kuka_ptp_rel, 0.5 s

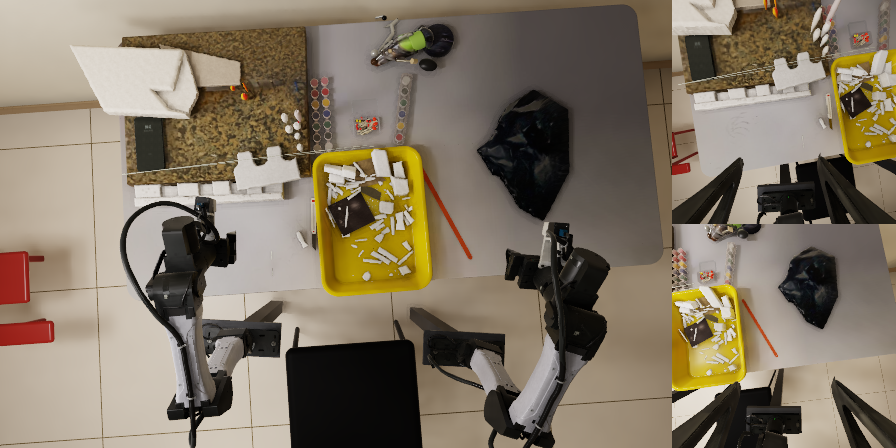R joints -14 76 99 -84 -7 -11, 272 -357 323, 50 0 -87, -1 -100 -1, 92. L joints 8 78 94 -82 7 9, 283 330 293, 43 -5 -90, -5 -100 4, 74. Camera 254 61 1347, 6 0 -100, 5 -100 0

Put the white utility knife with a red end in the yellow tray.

L: PTP_REL {A1 -14.70, A2 6.29, A3 -17.86, A4 18.66, A5 1.00, A6 -17.03}
L: GRIP(44.0)
